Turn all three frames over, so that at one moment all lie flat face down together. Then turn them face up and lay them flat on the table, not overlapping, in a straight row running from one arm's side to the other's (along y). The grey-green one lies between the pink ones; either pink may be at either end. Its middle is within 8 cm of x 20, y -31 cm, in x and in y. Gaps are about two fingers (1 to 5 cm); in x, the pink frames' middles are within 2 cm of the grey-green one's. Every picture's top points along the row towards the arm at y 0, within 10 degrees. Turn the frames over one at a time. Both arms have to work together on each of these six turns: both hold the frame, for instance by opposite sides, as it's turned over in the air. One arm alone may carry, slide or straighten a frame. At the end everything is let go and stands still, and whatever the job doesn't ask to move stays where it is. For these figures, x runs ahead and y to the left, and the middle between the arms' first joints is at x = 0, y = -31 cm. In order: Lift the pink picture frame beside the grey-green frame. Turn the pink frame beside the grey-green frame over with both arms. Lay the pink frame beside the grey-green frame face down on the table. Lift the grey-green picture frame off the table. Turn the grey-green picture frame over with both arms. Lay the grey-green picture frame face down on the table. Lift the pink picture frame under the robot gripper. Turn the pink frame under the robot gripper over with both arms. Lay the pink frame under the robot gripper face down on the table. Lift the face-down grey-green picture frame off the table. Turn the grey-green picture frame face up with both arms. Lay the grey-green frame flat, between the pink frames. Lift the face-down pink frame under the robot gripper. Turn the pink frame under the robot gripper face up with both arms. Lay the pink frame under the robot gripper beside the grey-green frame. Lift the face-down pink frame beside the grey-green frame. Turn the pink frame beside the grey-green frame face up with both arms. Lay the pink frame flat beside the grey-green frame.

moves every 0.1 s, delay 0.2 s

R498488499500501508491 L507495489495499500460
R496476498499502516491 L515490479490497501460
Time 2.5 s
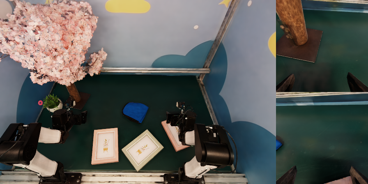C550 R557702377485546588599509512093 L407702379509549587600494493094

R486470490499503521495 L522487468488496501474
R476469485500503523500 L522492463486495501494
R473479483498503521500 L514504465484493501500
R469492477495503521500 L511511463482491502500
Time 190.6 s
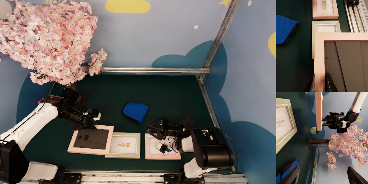C550 R512676339401501514499400502084 L449674339565576495493499400021

L541482529501495498490
L533483526502495497490
L533483527503494497490
L535483527502494498490
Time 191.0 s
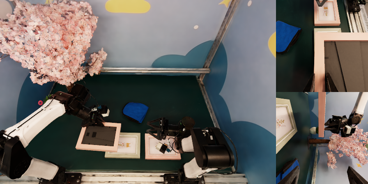C550 R512676339401501514499400502084 L457672342564577494494497400021

L543480530503495498490
L536483526503496497490
L535487526503496496490
L537490527503495497490
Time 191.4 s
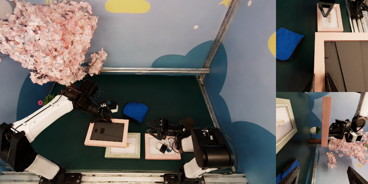C550 R512676339401501514499400502084 L467669345563577494495496400021

L540490529504496496490
L532490525504497496490
L519489521504496495490
R492500500500499500500 L511489518504496495490
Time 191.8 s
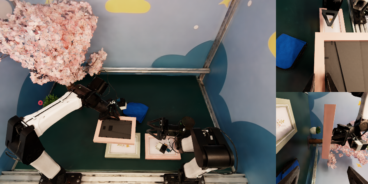C550 R512676339401501514499400502084 L476669348562578493495495400021

R485500500500497500500 L509489517505497495490
R473500501500495500500 L509489517505497495490
R470500505500496500500 L509489516505497495490
R470500508500497500500 L508490515505498496490
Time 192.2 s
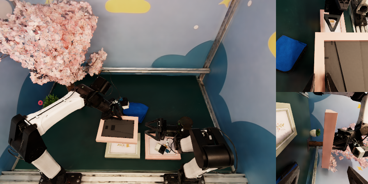C550 R509676337400501509499400502084 L478669349563578493496495400021

R478500510 L506493511503499497490
R483496510500501500500 L503497507
R487493510 L500501503
R489491510500501500500
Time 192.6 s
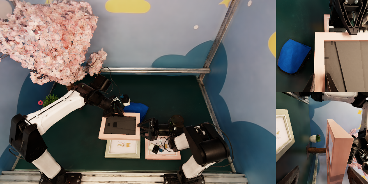C550 R499676336400502502498400502084 L481666353566575498498499400021

R491492508
R492492507
R492493506499501500500
R492493507
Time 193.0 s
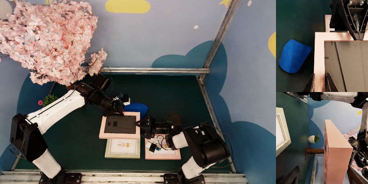C550 R496674337400501502499400501084 L480667353566576498498499400021

R493492507499500500500 L500500498
R495494507
R497495506500501500460
R498497506500501500460
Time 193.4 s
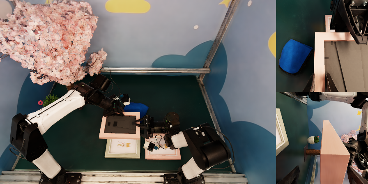C550 R494673337400501501499400501084 L480667353566576498498499400021

R498497505500501500460
R499497505500501500460
R499497505500501500465
R499501504499501499482 L501499498
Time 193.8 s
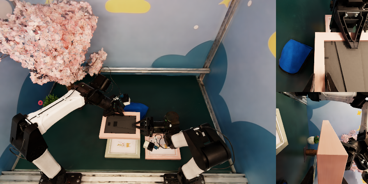C550 R494672338400501500499400501027 L480667353565576498498499400021

R500501504499501499482 L501499497
R500501504499501499482 L501499497
R500502503 L501499498
R500502502
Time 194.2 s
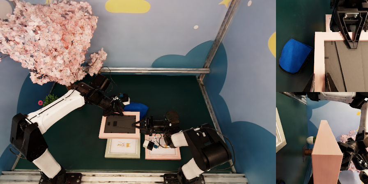C550 R493671338400501500499400501020 L480667354566576498499499400021

R500502502 L501500498
R500501502
R500501502 L501500498
R500501502
R500501502
R500501502
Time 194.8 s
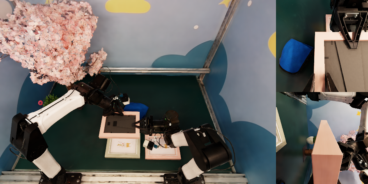C550 R493671338400501500499400501020 L480667354566575498499499400021

R500501502
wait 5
L500500498500500500519
L500500498500500500519
L500499498500500500517
R500494495504498502483 L495501504
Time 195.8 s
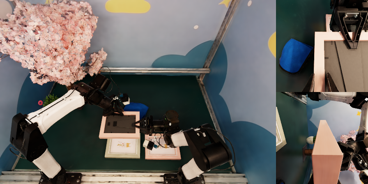C550 R493672339400502502498400503019 L480667353566575498498498400030

R500491492506495503483 L493502507502497502500
R501491491506495503483 L494503507502498502500
R501492492505495502490 L494503506502498502500
R500495493503496502490 L493493508509500500540
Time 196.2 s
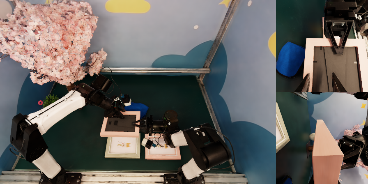C550 R493673341400503506497400505018 L482666351567574496496497400039

R500497495 L494483508516502497540
R502498497 L493475506523505494526
R504501499 L493472505527506493506
R505502500 L489478503528506493500
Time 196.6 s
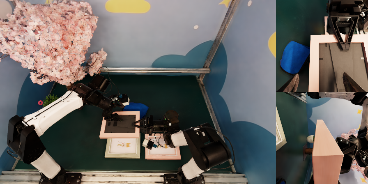C550 R493671339400501501499400500018 L479662352568573502496507400081

R506502501 L487484503529505493500
R507502502 L484490502529505493500
R507502501 L484490502530505493500
R506501501 L485489503532505493500
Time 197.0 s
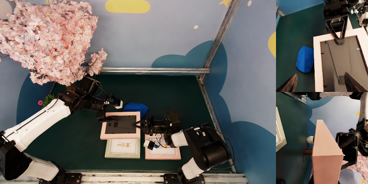C550 R494671339400501500499400501018 L474658350573566514493528404084

R506501501 L486488502532505492500
R506500501 L487488501532506492500
R507500501 L487488500532507492500
R507500500 L488488498532508493500
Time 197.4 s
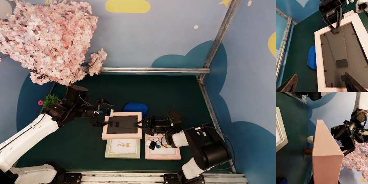C550 R496672339400501500499400501018 L467658347578556528493552415084

R507500500 L488488496532509493500
R506499500 L488489495532510493500
R506499500 L488490494532511493500
R506499500 L489493494531512494500
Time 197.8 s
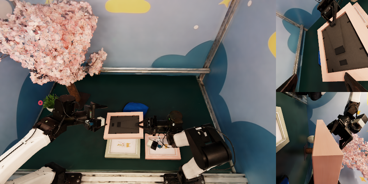C550 R498672339400501500499400502018 L459658345583540539494576435084

R507499500 L490494493531514494500
R507499500 L494498494531516494500
R507499500 L497502494531517494500
R505499499 L501506495531518494500
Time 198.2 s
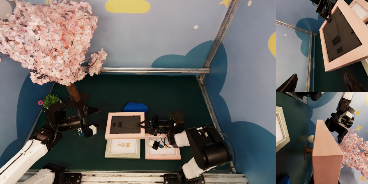C550 R500672339400501500499400501018 L453660343588525540494590456084

R503499499 L503508496531518493500
L503512496531519493500
L503515496532519492500
L509505495528516494500
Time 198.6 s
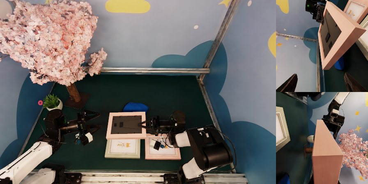C550 R501672338400501500499400501018 L453667342594513532495596474084

L515496495524514495500
R501501502 L525486492520514496500
R500502502 L529488492513513497500
R500502502 L529490494508511498500
